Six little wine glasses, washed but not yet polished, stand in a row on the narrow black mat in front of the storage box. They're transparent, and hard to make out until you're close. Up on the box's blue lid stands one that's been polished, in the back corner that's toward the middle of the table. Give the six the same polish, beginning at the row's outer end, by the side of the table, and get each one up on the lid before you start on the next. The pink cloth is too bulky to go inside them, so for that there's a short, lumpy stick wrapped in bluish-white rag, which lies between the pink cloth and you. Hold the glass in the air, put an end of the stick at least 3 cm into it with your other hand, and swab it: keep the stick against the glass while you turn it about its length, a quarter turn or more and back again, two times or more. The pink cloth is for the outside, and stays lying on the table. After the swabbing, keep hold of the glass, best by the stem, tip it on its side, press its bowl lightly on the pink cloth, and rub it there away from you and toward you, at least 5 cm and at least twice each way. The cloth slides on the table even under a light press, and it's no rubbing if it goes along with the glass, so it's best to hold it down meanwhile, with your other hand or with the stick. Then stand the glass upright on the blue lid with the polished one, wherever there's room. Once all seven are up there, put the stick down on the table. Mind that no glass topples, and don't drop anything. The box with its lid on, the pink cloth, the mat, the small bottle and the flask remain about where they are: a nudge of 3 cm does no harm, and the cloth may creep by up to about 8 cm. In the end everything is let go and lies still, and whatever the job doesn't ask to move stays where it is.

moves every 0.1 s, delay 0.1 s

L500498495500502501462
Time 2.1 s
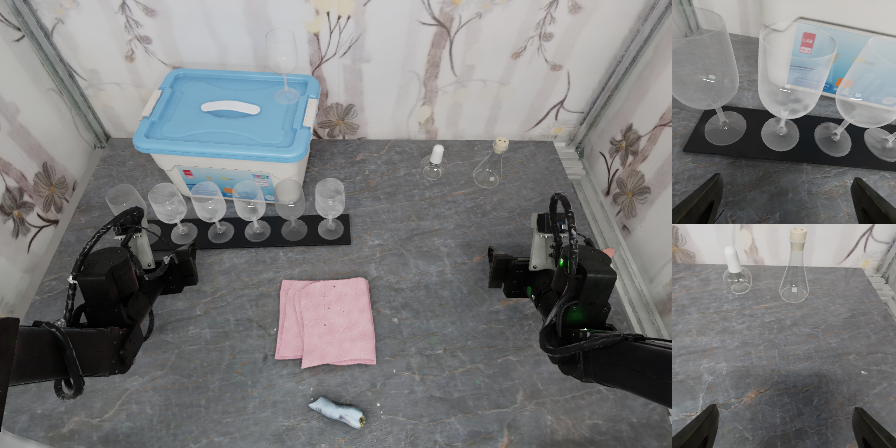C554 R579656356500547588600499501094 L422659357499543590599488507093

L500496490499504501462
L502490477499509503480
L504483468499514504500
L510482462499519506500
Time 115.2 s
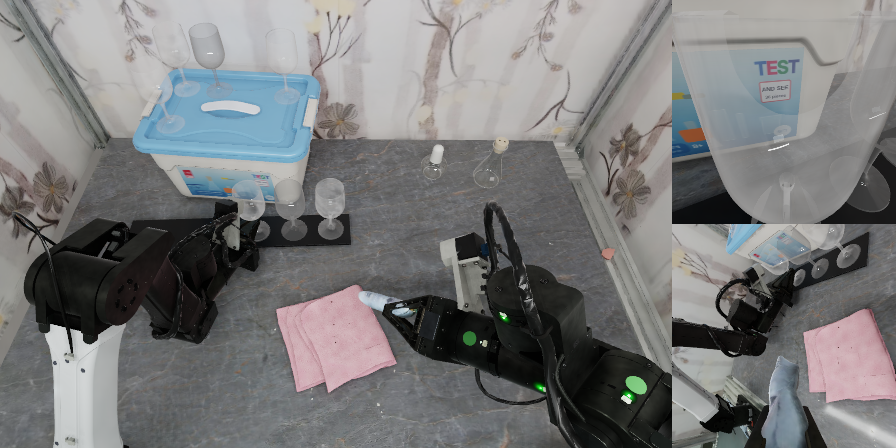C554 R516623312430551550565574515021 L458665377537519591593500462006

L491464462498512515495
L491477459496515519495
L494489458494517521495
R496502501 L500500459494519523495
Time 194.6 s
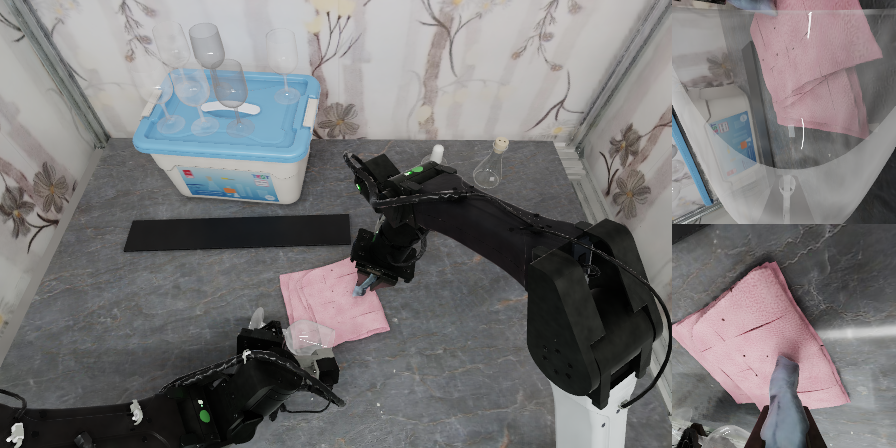C554 R511662341471595490594526477021 L473663322510553584487585449006

R506515485492499495490 L501504528499499502495
R506514485492499495490 L505508521498501502495
R506514485492499495490 L509514513496503502495
R506514485492499495490 L509520505495503503495
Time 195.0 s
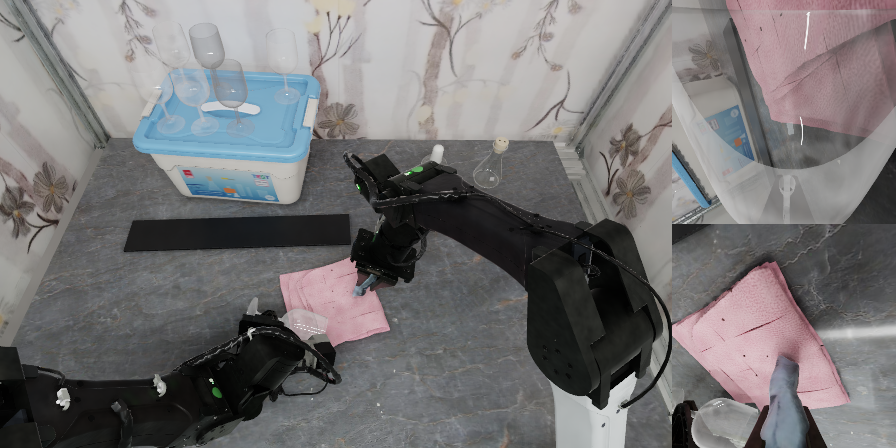C554 R511662341471595490594526477021 L471668328503556583481582446006

R506514485492499495490 L508522504494502504495
R506515485492499495490 L503520506494501504495
R506515485492499495490 L497519508494499505495
R506514485492499495490 L491519519493495504495
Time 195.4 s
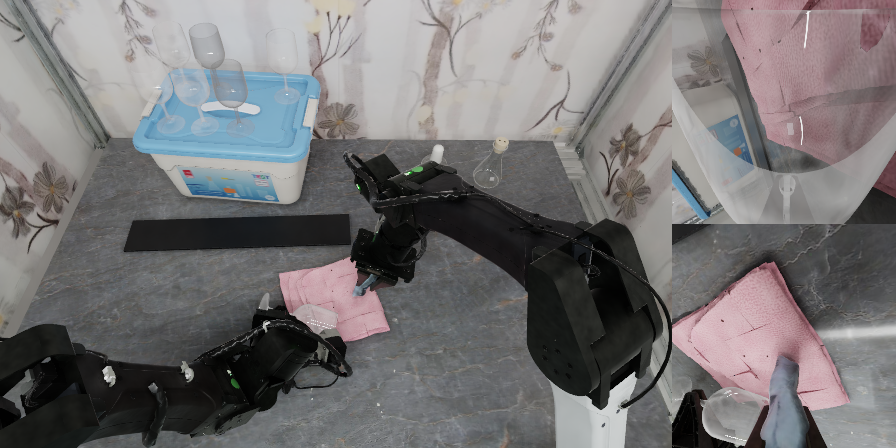C554 R511662341471595490594526477021 L475669332504554584484583447006

R506514485492499495490 L489519529493492504495
R506514485492499495490 L487520536493491505495
R506514485492499495490 L487521535493492504495
R506514485492499495490 L488520526493494504495
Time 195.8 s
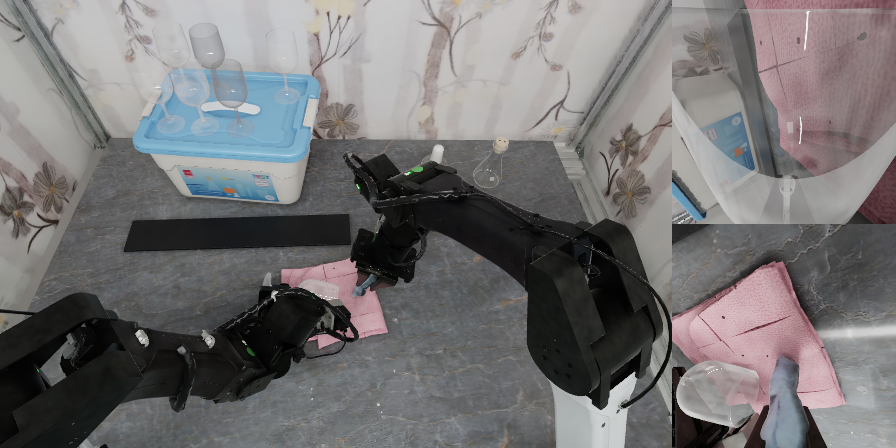C554 R511662340471595490594526477021 L475669345495553585492584447006

R506514485493499495490 L488521517493496505495
R506514485493499495490 L489522498492500506495
R506514485493499494490 L490521485491503506495
R506514486493499495490 L490520468490506507495
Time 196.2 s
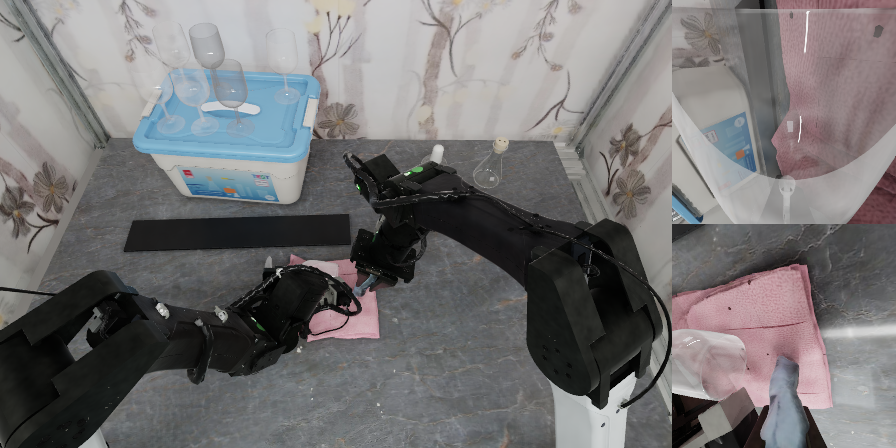C554 R511662340471595490594526477021 L475669351493552585495585447006

R506514485493499495490 L491520454490510508495
R506514485493499495490 L492520443489513509495
R506514486493499495490 L494520441489514509495
R506514486493499495490 L495518452490512508495
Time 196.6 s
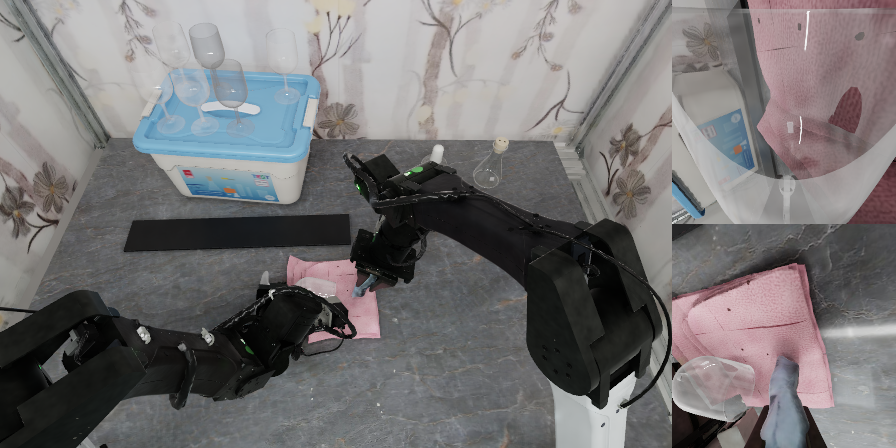C554 R511662340470595489594527477021 L474669339498553585489584447006

R506514486493499495490 L493519461491510508495
R506514486493499495490 L492519479491506507495
R507514486493499495490 L491519493492502506495
R507514486493499494490 L490519511492497505495
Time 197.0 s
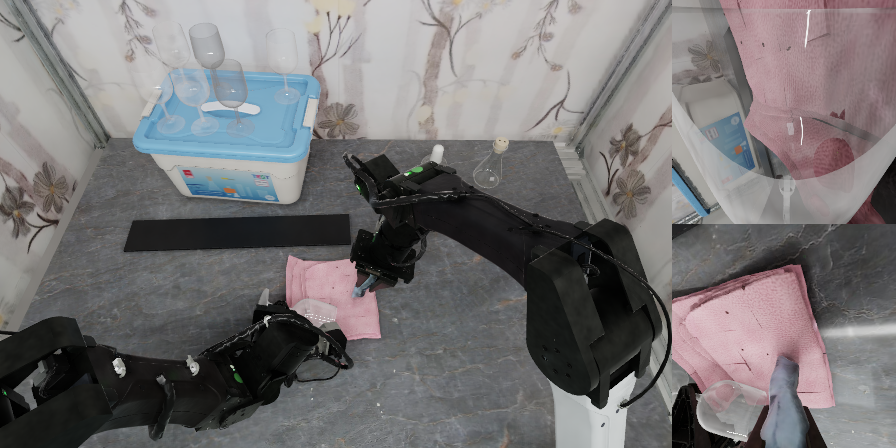C554 R511662340470595489594527477021 L474669333502554584485584447006

R506514486493499494490 L491518524492494505495
R506514486493499494490 L490519535493492504495
R506514486493499495490 L491520537493492503495
R505514486493499495490 L492522527493495503495
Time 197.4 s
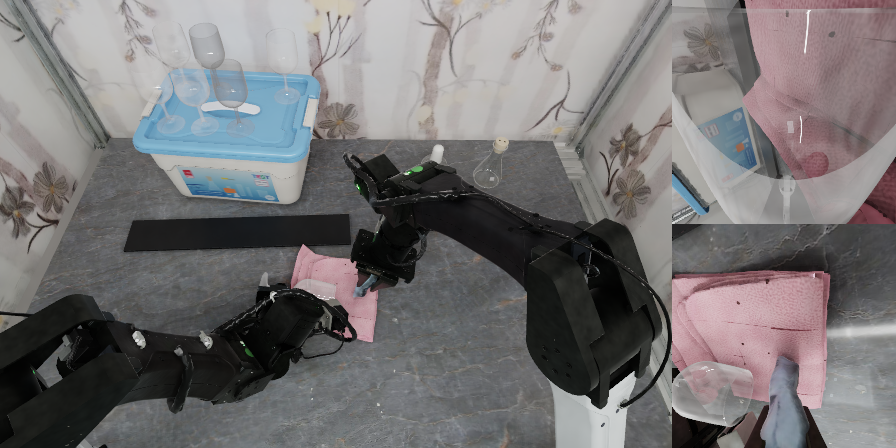C554 R511663340471595489594525477021 L473668343494552585490584447006

R505514487493499496490 L492524517492497503495
R505513487494499496490 L492525498490501504495
R505513487494499496490 L492526484489504505495
R505514487494499496490 L493526467489508506495
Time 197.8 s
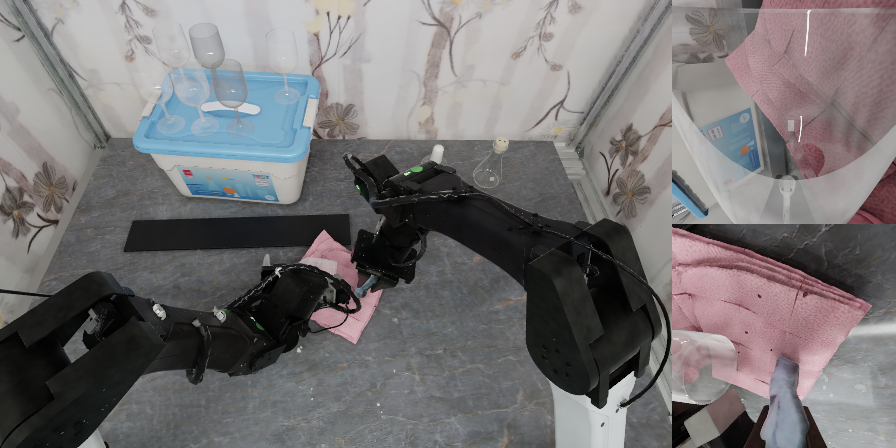C554 R511663340472595489594525476021 L474667351491551586495586449006

R505513487494499496490 L493526452488511507495
R505514487494499496490 L493526441487514509495
R505514487494500495490 L495526438487516510495
R505514488494500495490 L496527447487514509495
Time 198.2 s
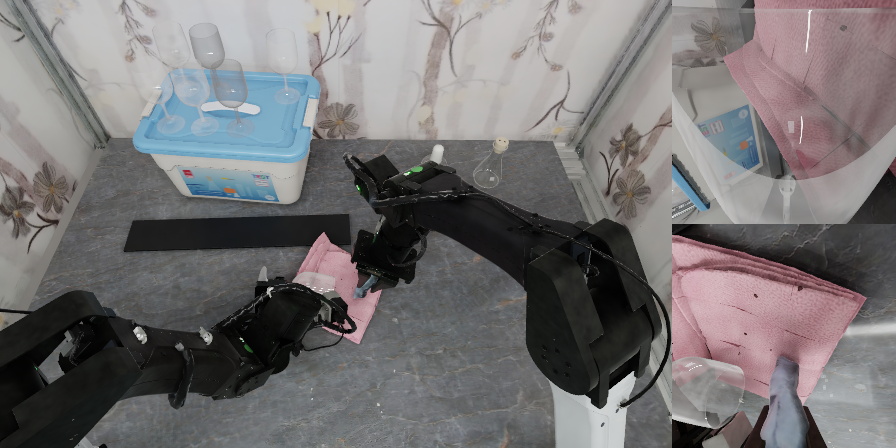C554 R511663340471595488594525477021 L473667340497550586490586450006

R505513488494500496490 L497526456487513508495
R504513488494500496490 L498512471491510503495
R504513489494500496490 L498499479495507499495
R504513489495500496490 L498485485498506494495
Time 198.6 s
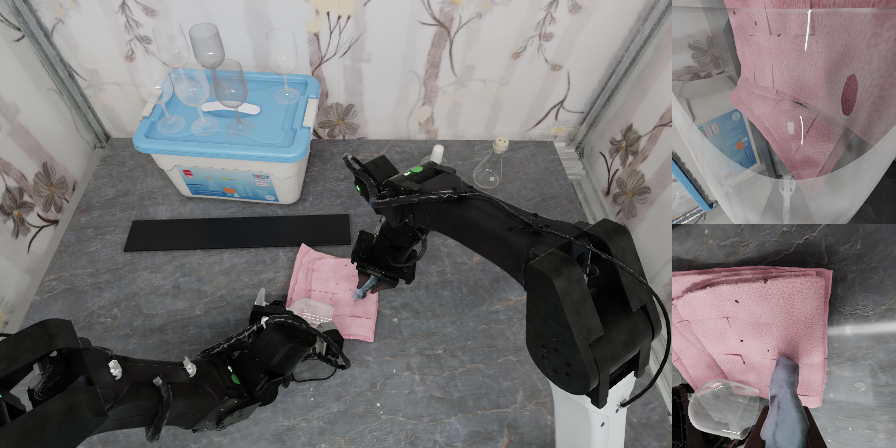C554 R511663339471595488594525477021 L472668331502554584483583447006

R504513489495500496490 L500471491503504490495
R504513489495500496490 L502476496503503491495
R504513489495500496490 L503487497501503494495
R504513489495500496490 L501501497498502499495
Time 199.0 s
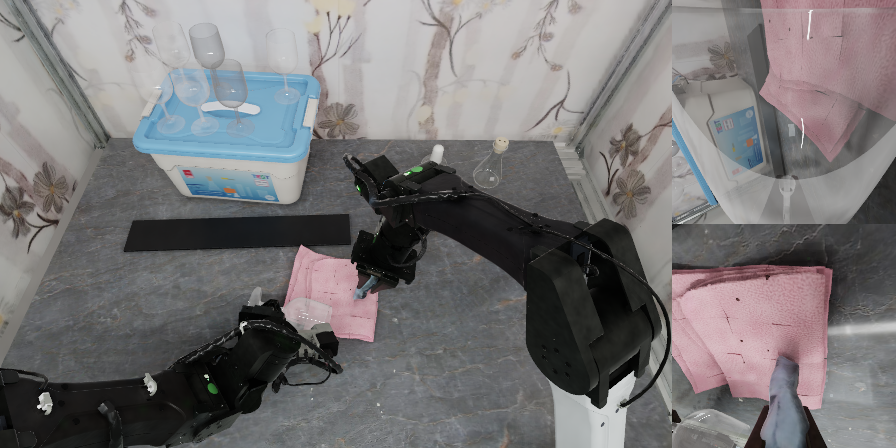C554 R511663339471595488594525477021 L472660330508550586489587451006

R504513489495500496490 L501503497498502499495
R504513489495500496490 L501503497498502499495
R504513489495500496490 L501502497
R504513489495500496490 L501502498
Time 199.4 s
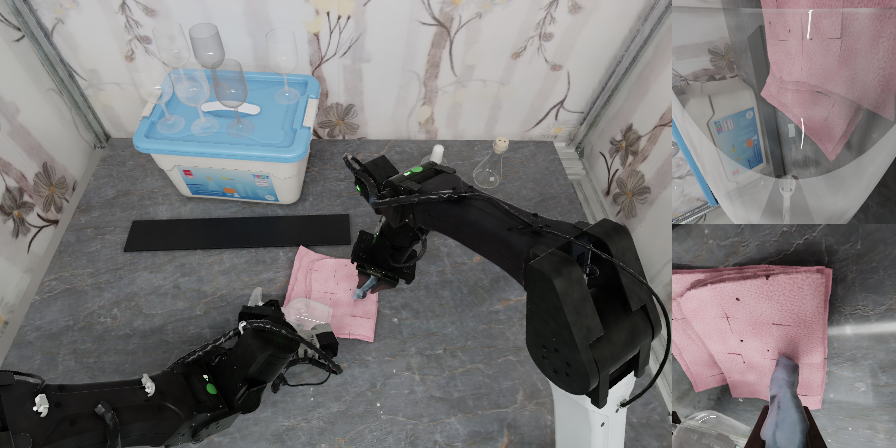C554 R511663339471595488594525477021 L472661330508551586488586450006

R504513489495500496490
R504513489495500496490
R504513489495500496490 L501498500
R504513489495500496490
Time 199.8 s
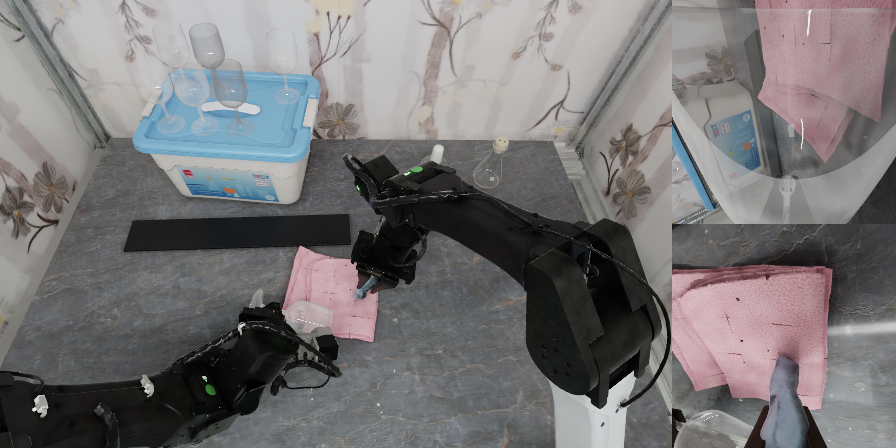C554 R511663339471595488594525477021 L473662329510552585488585449006

R504513489495500496490
R504513489495500496490
R504513489495500496490
R504513489495500496490 L499502505499499501495
R504513489495500496490 L499505511499499502495
R504513489495500496490 L500508517498499504495
R504513489495500496490 L502510522498499505495
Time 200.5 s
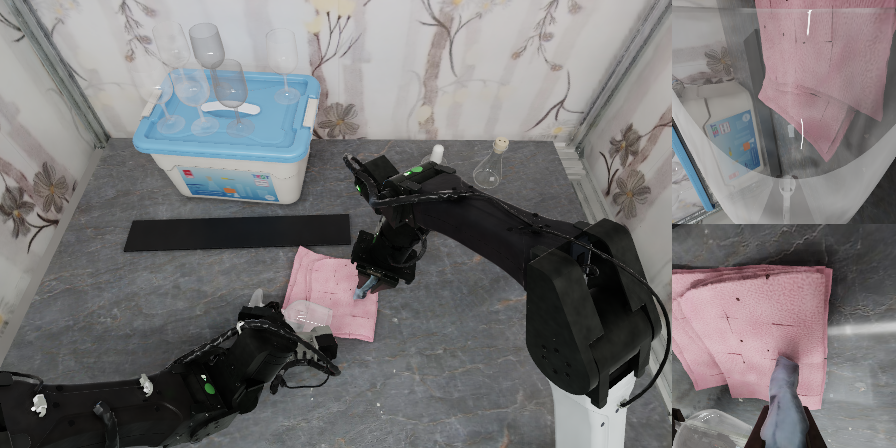C554 R511663339471595488594525477021 L471663330508554584486584448006

R504513489495500496490 L506512518497500505495
R504513489495500496490 L507515512497501504495
R504513489495500496490 L507520507496501505495
R504513489495500496490 L505523506496501505495
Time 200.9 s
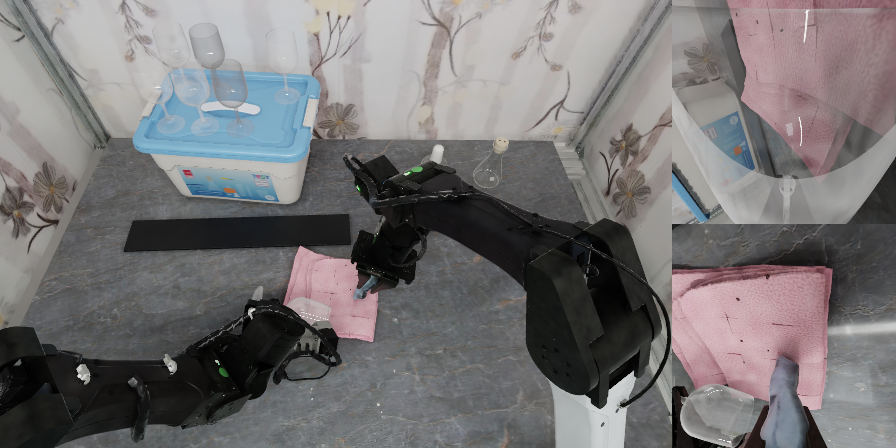C554 R511663339471595488594525477021 L472669333504558582481581444006

R504513489495500496490 L504514512498499503495
R504513489495500496490 L500512514497498503495
R504513489495500496490 L498512524497496503495
R504513489495500496490 L496512534497493503495
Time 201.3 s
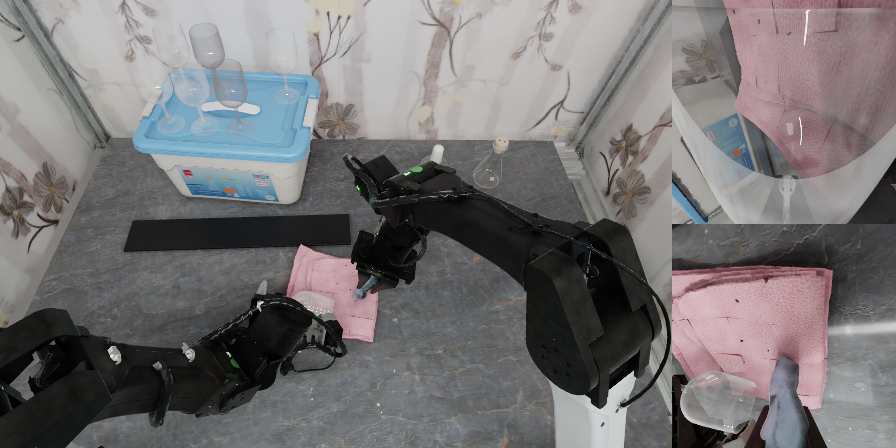C554 R511663339471595488594525477021 L473669339502556583485582445006

R504513489495500496490 L495513542497492503495
R504513489495500496490 L494514543497491503495
R504513489495500496490 L495517533497494503495
R505513489495500495490 L494520524496495504495
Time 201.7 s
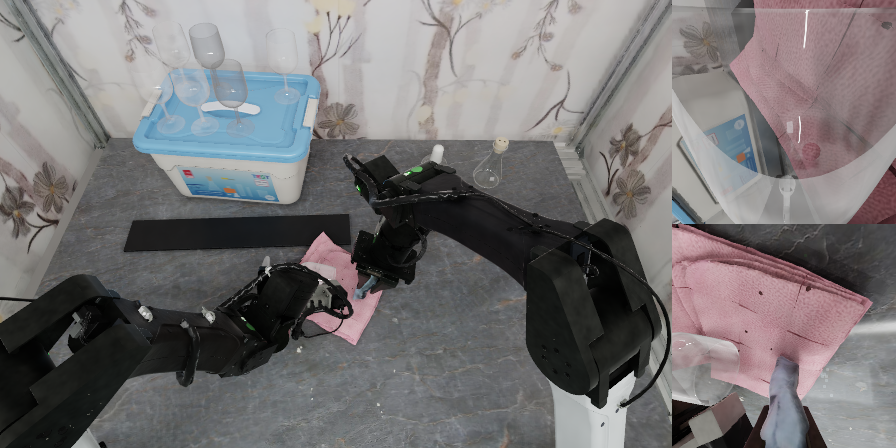C554 R511663339471595488594526477021 L473668353495554584493584446006

R505513490495500495490 L494522504494499505495
R505513490495500495490 L495521491494501506495
R505513490495500495490 L493520473493504507495
R505513490495500495490 L494520458492507508495
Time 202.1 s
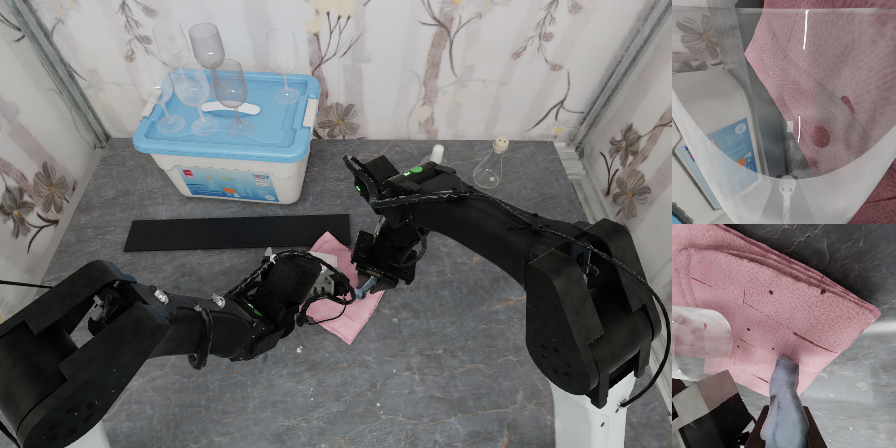C554 R511663339471595488594526477021 L474669355495554584494584446006

R505513490495500495490 L493519447491510509495
R505513490495500495490 L495519444491511510495
R505513490495500495490 L496519453491510509495
R505513490495500495490 L496516463493508508495
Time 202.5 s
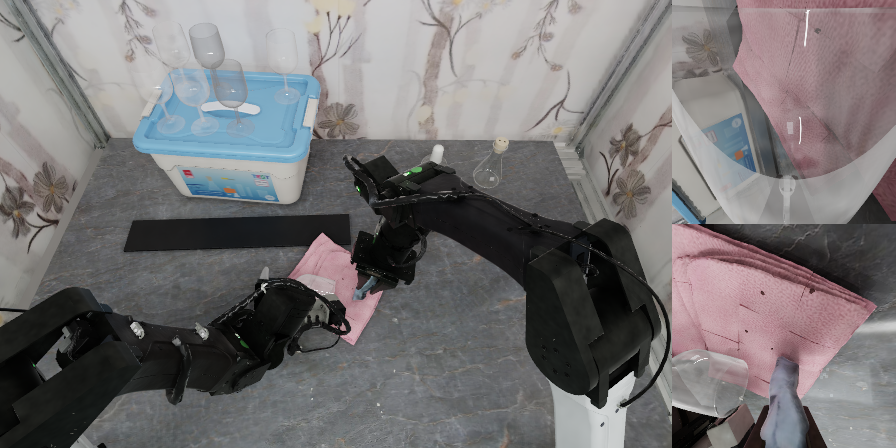C554 R511663339471595487594525477021 L473669341501554584487583446006

R505513491495500495490 L494514482493504507495
R505513491495500495490 L492513496494501506495
R505513491495500495490 L492513515495496505495
R505513491495500495490 L493513529496493504495
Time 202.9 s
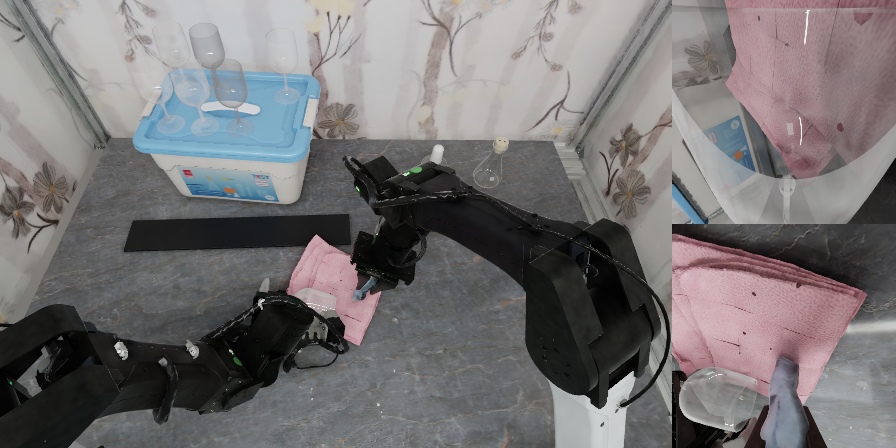C554 R511663339471595487594525477021 L474669339503556583485582445006

R505513491495500495490 L493513540497491504495
R505513491495500495490 L492514543497491503495
R505513491496500495490 L493516533497493504495
R506513491496500495490 L494518524496495504495
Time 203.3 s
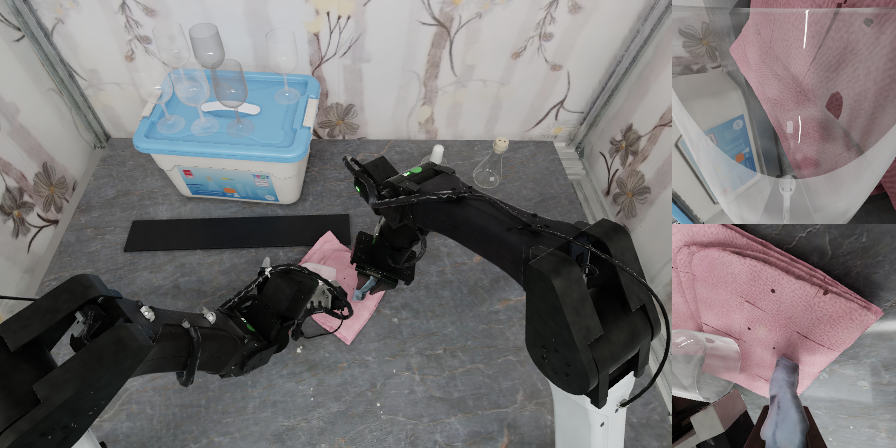C554 R511663339471595487594526477021 L473669353495554584493583445006

R506513491496500495490 L496520504495499505495
R506513491496500495490 L495521491493501506495
R506513491496500495490 L494520473493505507495
R506513491496500495490 L495520459492508508495
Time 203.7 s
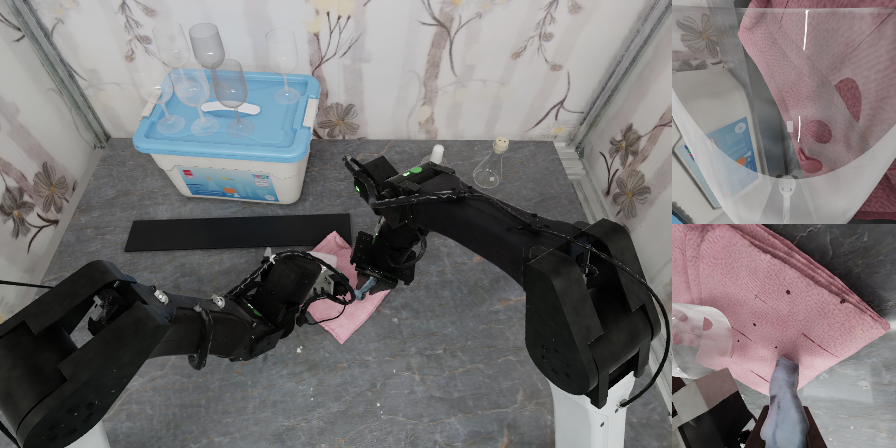C554 R511663339471595487594526477021 L473669355494554584494584446006

R506513491496500495490 L494519447491510509495
R506513492496500495490 L497520443490512510495
R506513492496500495490 L498520452491511509495
R506513493496500495490 L498520461491510508495
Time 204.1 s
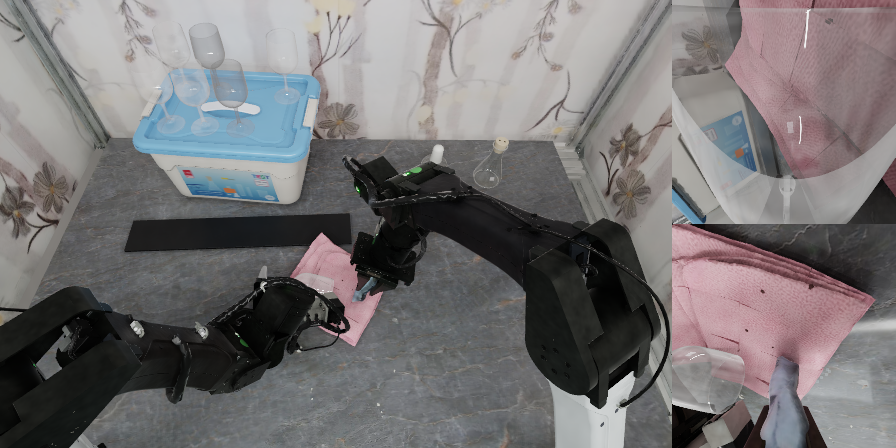C554 R511663338471595486594525476021 L473669342500554584487583446006

R505513493496500495490 L498509475494507505495
R505513493496500495490 L497497482497505502495
R505513493497500495490 L498484487500504498495
R505513493497500495490 L500471493504503494495
